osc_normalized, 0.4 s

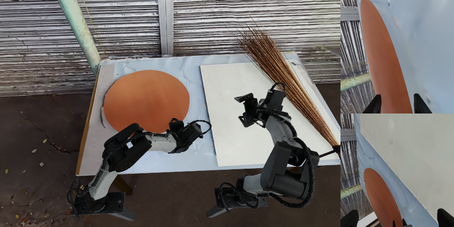R 362 -339 136, 68 33 -65, -59 -27 -76, 94. L 356 -37 26, 88 13 -46, -46 -7 -89, 39. Camera -123 -6 874, 54 -1 -84, -4 -100 -1

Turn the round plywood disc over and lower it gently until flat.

[0.000, 0.000, 0.000, 0.000, 0.000, 0.000, -1.00, -0.152, -0.007, -0.004, -0.003, -0.003, 0.012, 0.15]
